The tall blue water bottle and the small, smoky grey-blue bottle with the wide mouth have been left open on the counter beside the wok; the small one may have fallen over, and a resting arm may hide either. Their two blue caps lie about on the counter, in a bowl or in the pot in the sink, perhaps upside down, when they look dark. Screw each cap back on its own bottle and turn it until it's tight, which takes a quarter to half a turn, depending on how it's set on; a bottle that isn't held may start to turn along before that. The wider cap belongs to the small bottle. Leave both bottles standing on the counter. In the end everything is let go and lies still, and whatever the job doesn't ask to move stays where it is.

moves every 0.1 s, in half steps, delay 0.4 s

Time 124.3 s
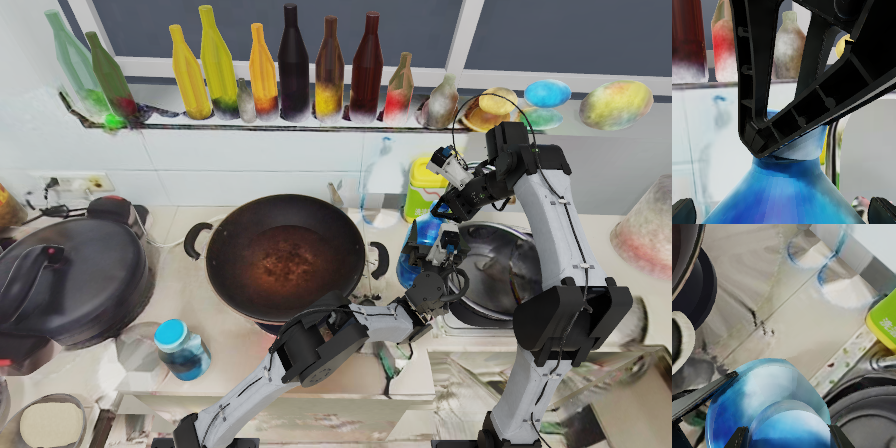C547 R556636390458581540571502570039 L556644386514473595599504487089

R508526489489510492490 L492570514487492508490
R508526489489508492490 L494570515489492509490
R506526487489508492490 L494570515487492511490
R505524489489508492490 L494570515487494511490
R502514494496514492490 L494570515489492509490
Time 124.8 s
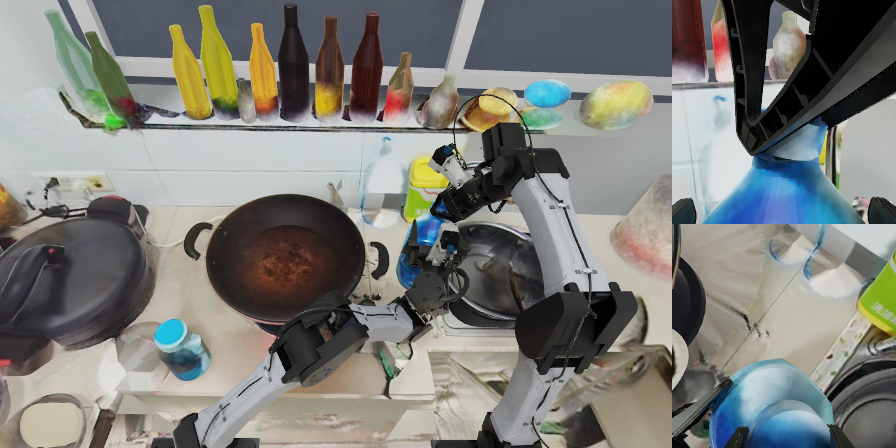C547 R556636390463582543579504561039 L556644386514473595599504487089

R502504501500520493490 L494570513487492508490
R506504499497534493490 L494570513486492510490
R507506497497546493490 L492570514487492511490
R510506497496556495490 L492570514487492511490
R510506497496560495490 L494570515487492511490
R510506497495564497490 L492570514487492511490
R511506495495564497490 L492570514487492511490
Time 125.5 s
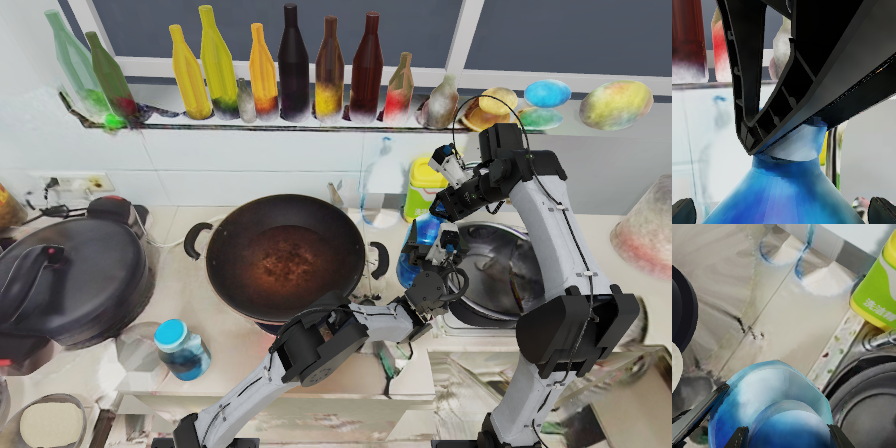C547 R556636390467582547584503554039 L556644387514473595599503487089

R511506495497564498490 L492570514487492511490
R511506495498564496490 L492570514487492511490
R511506495498564496490 L492570514487492511490
R512504496500564497490 L492570514487492511490
R512504496500564497490 L492570514487492511490
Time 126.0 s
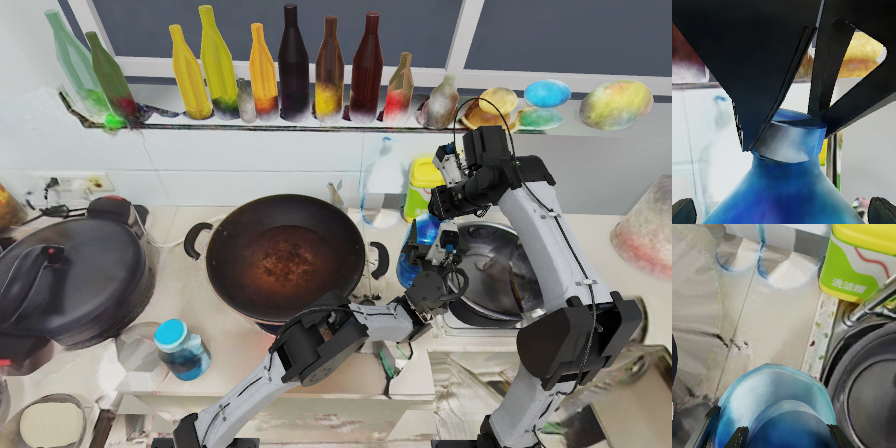C547 R556636391483583553596502528039 L556644387514473595599503487089

R510504497500564497490 L494570515487492511490
R508502499500564497490 L494570515487492511490
R508502499501564496490 L494570513487492511490
R508502499502566497490 L494570513487492511490
R508502499503566495490 L492570514487492511490
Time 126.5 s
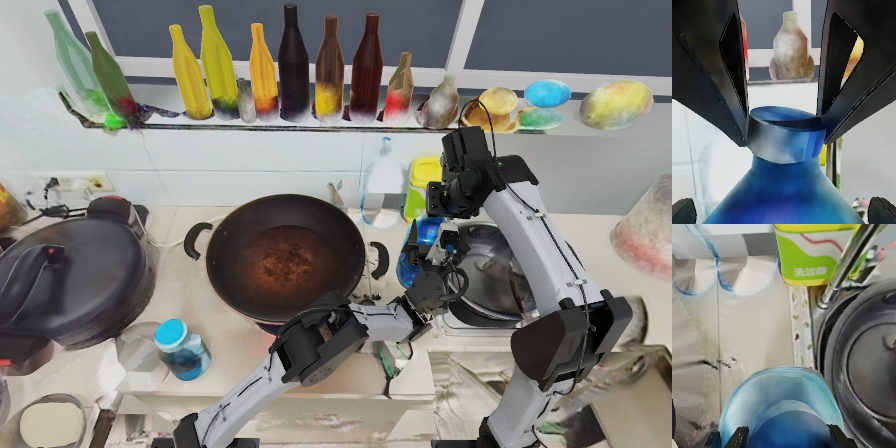C547 R557636391502583555600501494039 L556644387514473595599503487089

R508502499505550496490 L494570515487492511490
R500500500500500500490 L494570515487492511490
R500500500500500500490 L492570514487492511490
R496502495 L492570514487492511490
L494570515487492511490
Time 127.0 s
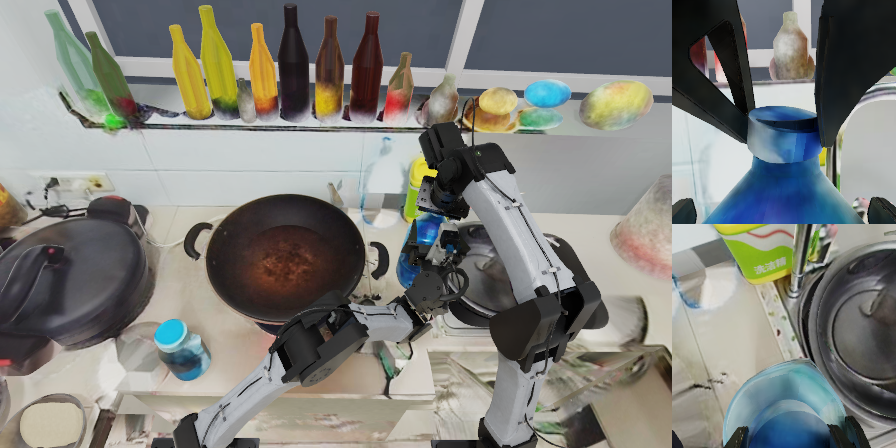C547 R557636391520585549593499463039 L556644387514473595599503487088

L494570515487492511490
R498500496500500497526 L492570514487492511514
R498500496500500497526 L494570513487492511500
R500500497500500497522 L494570513487492511500
L492570514487492511500
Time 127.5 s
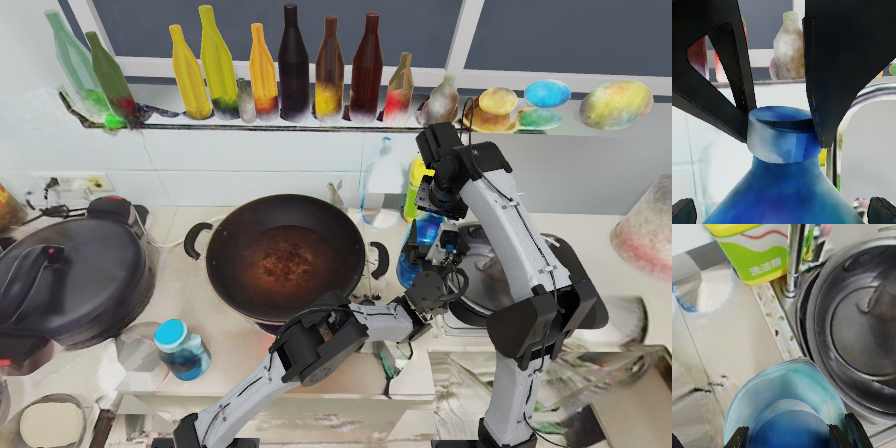C547 R557636391522585548591499459039 L556644387514473595599503487088

L492570514487492511500
L492570514487492511500
L492570514487492511500
L492570514487492511500
R498482496 L494556513489494509500
R499464492504502498500 L495544511490494507500
R499424494513498502500 L495508507494496505500
R500396493520496507500 L496472502497498500500
R523412482514490508500 L492466480
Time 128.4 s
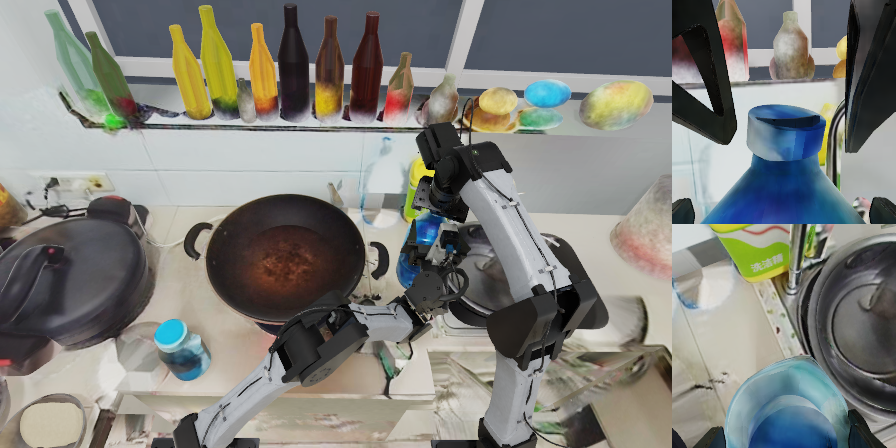C547 R557637390522586546592498460063 L556644387514473595599503487090

R539446469507484507500 L487458459
R558474453497480505500 L485456438500498497500
R546470456499482504500 L484452447
R533464460504482505500 L479444446502496494500
R523474467503484507500 L470440449500494493500
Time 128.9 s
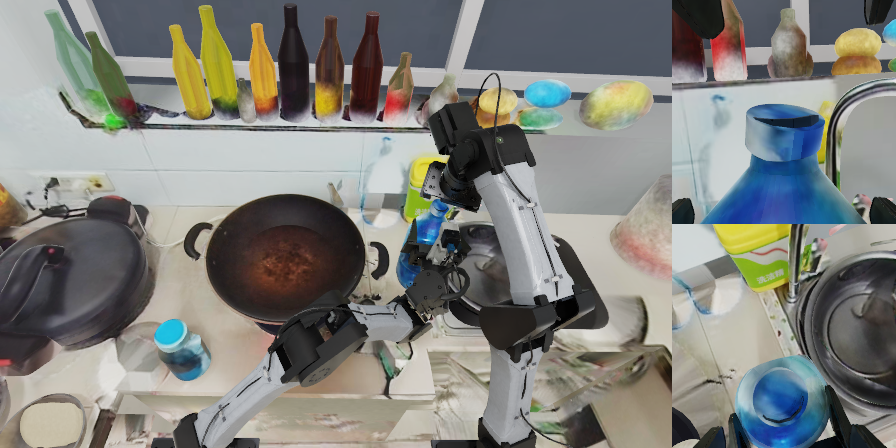C547 R558624386519584551593501462063 L556644386515475596599506486091

R525482471501486506500 L468440448501492491500
R523482475503488507500 L471442450500492490500
R516480477504490505500 L473448459499492492500
R510478483507492505500 L473454476499492492500
R504480488507494505500 L466454488497492490500
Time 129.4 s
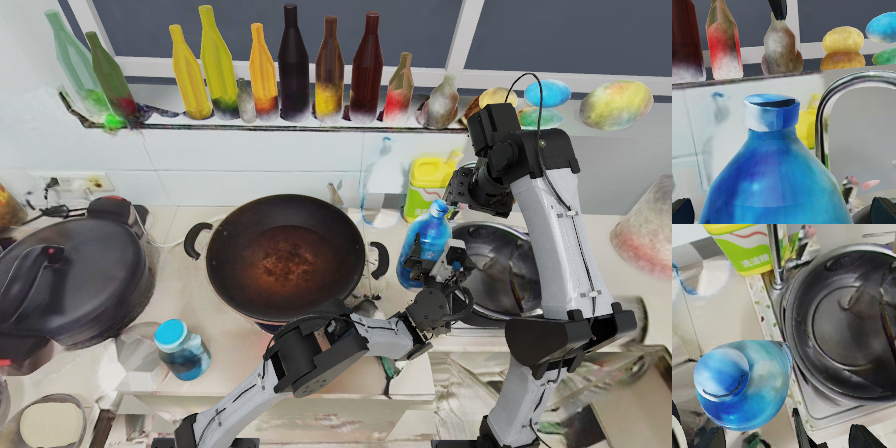C547 R567622380515586548595501469063 L556645376517476596598509484091

R501482491507496505500 L462454498496494492500
R501482491507498505500 L460452498494494491500
R503482492508498503500 L460450501494494488500
R503482492506500502500 L458454504493494485500
R503480492506500502500 L457458506493494485500
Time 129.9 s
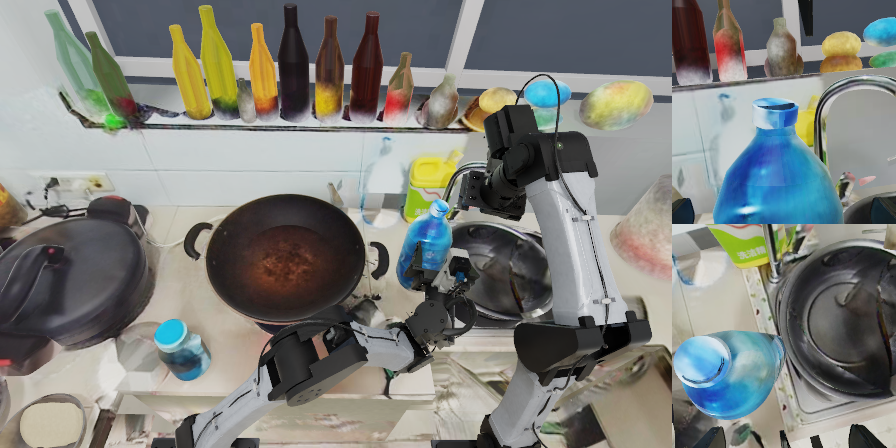C547 R570622377512587547596502473063 L555643369516477596598509485091

R503480492508500503500 L463458503496494485500
R503480492508498503500 L469458502499494484500
R503480492508498503500 L473460503499494484500
R503480492508500503500 L473460503499494487500
R503480492508500503500 L473460503499494487500
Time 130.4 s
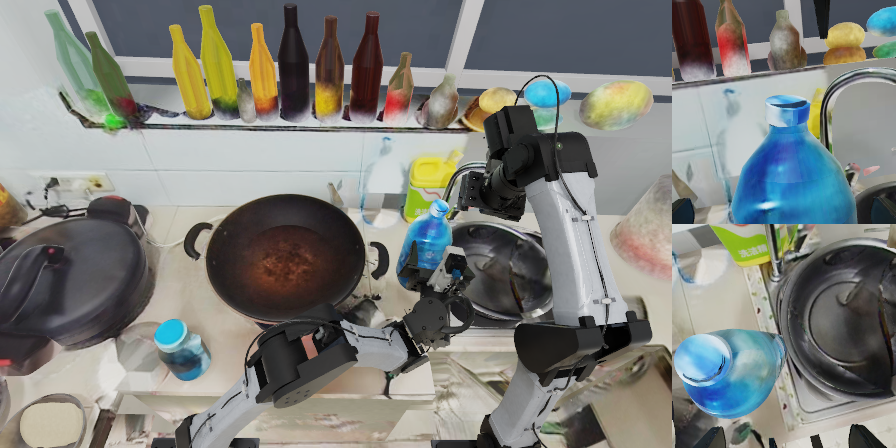C547 R570622377511588547596502473063 L552642368517481597598511485091

R503480492508500503500 L473460503499494487500
R503480492508500503500 L474460501499494487500
R503480492508500503500 L476460503499494487500
R502480494507500505500 L475458504499494487500
R502482494507500505500 L475458504499494487500
R501488496 L476458503499494487500
R500490497 L476458503499494487500
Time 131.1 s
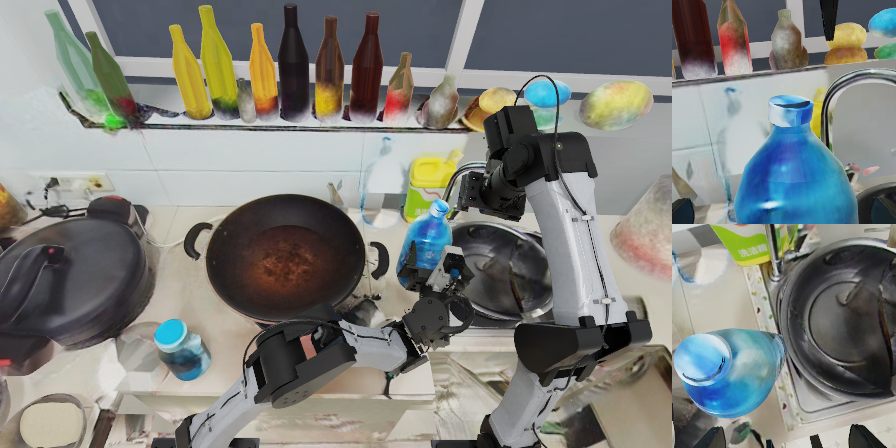C547 R570622377511587547596502473063 L552642368517481597598510485091

R501492498 L473458503499494487500
R501494498 L475458504499494487500
R501494498 L476458503499494487500
R501494498 L476458503501494488500
R501494498 L474458501501494488500
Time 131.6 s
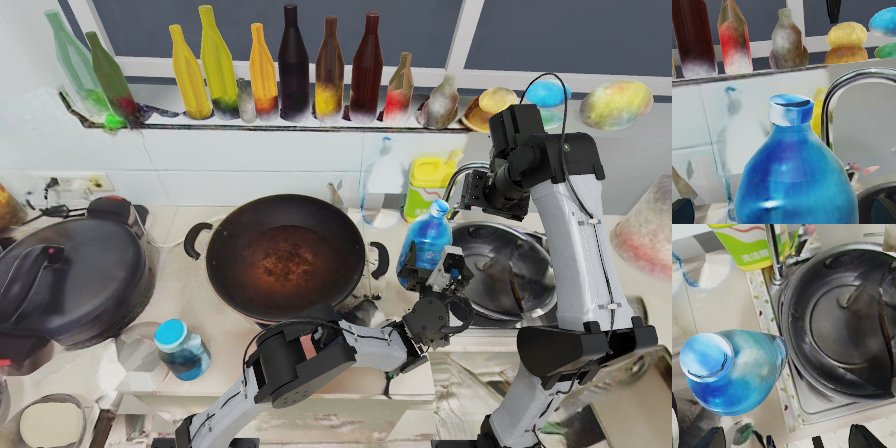C547 R571620376510587549596504473063 L552642368516482597598510485091

R501494498 L476458503501494488500
R501494498 L476458503501494488500
R501494498 L475458504501494488500
R501494498 L476458503501494488500
R501494498 L476458503501494488500
R501494498 L476458503501494488500
R501494498 L476458503501494488500
R500496500 L476458503501494488500
L476462503501494488500
L483474503499496492500
L489490505
L494502505
L497502505
L497502505
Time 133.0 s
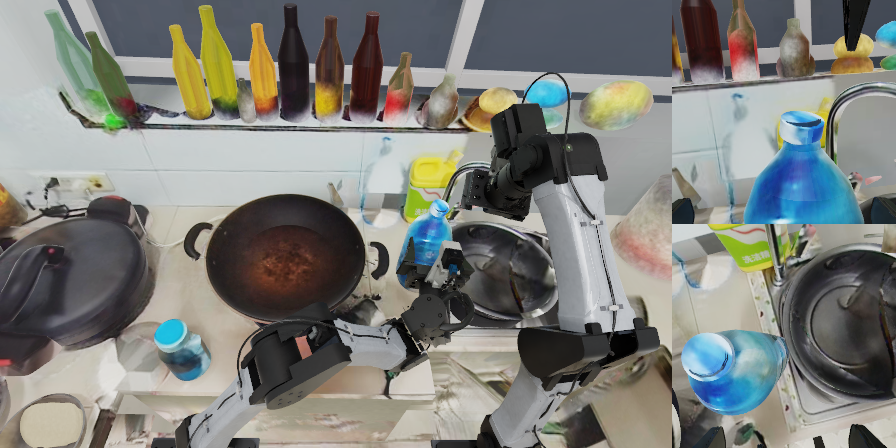C547 R571619376510586550596504473063 L550638368514480597599506487091

L497502505
L497502505
L497502505
L497502505
L496500502
hold
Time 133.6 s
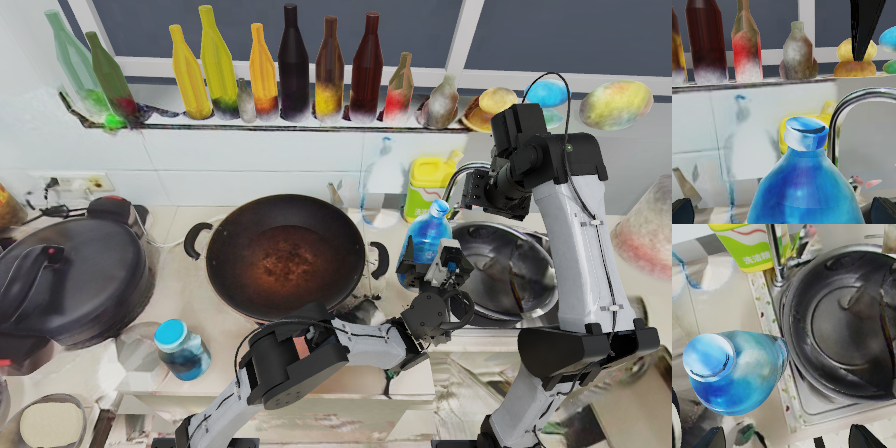C547 R571619376510586550596505473063 L549637368513481597599504487091

hold
hold
hold
hold
hold
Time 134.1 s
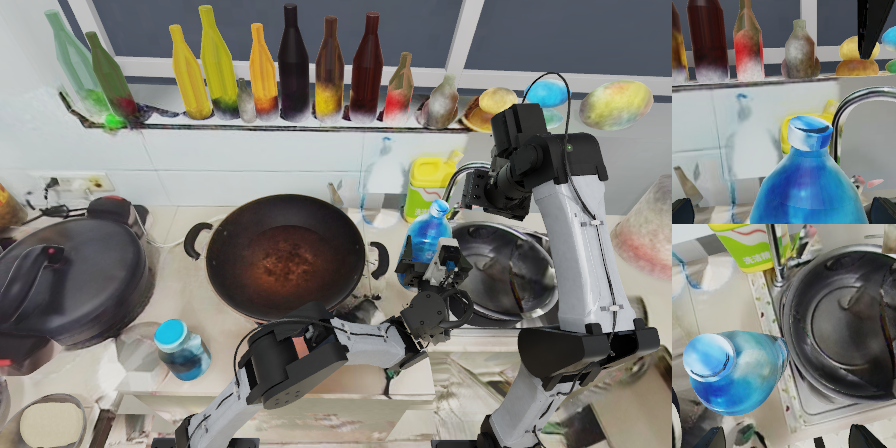C547 R571619376510586550596505473063 L549637369513481597599504488091

done
